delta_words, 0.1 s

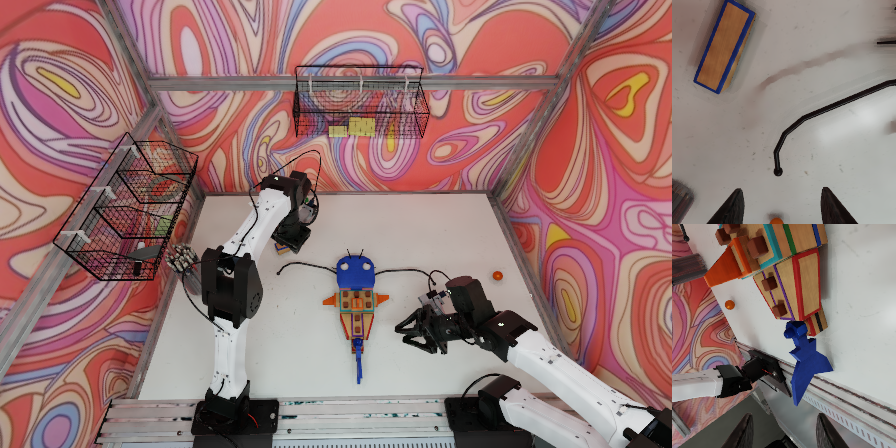R 165 755 269, -80 60 8, 54 77 -35, 39. L -129 741 515, -7 100 5, 85 9 -53, 48. Camera 891, 0 78 63, 100 0 0

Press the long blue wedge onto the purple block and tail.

R right 0 close 1 L left 37 down 14 away 55 tipnear 3 cw 21 tipright 2 open 3
